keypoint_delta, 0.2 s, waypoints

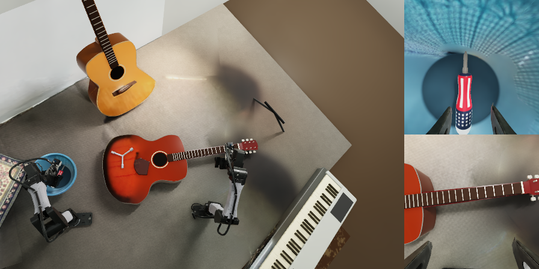R 420 1348 298, -4 87 49, 100 0 8, 92. L -504 1592 202, 15 94 30, 95 -6 -30, 45. Camera 1664, 20 93 30, 98 -21 0

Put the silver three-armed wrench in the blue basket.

R500500500 L498446503496501509487494512
